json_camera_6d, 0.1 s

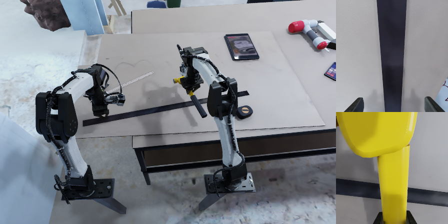R 115 -108 1030, -1 54 84, 92 -32 22, 23. L -312 -3 963, -1 56 83, 22 81 -54, 67. Camera 888, 1 -54 -84
{"right": {"position": [0.115, -0.108, 1.030], "rotation": [-0.387, -0.779, 0.493, 0.922, -0.322, 0.215], "gripper": 0.023}, "left": {"position": [-0.312, -0.003, 0.963], "rotation": [0.976, -0.177, 0.130, 0.220, 0.812, -0.541], "gripper": 0.067}}

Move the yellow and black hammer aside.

{"right": {"position": [0.113, -0.117, 1.041], "rotation": [-0.591, -0.679, 0.435, 0.806, -0.495, 0.323], "gripper": 0.013}, "left": {"position": [-0.312, -0.003, 0.963], "rotation": [0.976, -0.178, 0.130, 0.220, 0.812, -0.541], "gripper": 0.066}}
